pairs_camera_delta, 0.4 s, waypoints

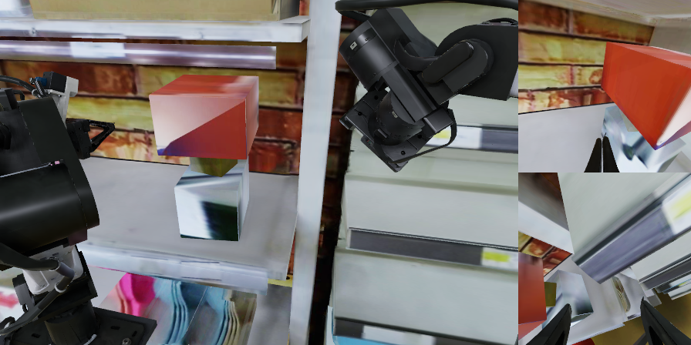R 180 -53 525, 9 12 99, 70 70 -15, 63. L -298 -88 648, 54 -35 77, 84 12 -53, 0. Camera 413, 0 -89 -45

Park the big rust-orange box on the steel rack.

R: position x=-126 y=-39 z=+78 rotation rx=+11.4 ry=-13.4 rz=+19.2 grip=-1 | L: position x=+20 y=-26 z=+38 rotation rx=+4.0 ry=+9.9 rz=-2.9
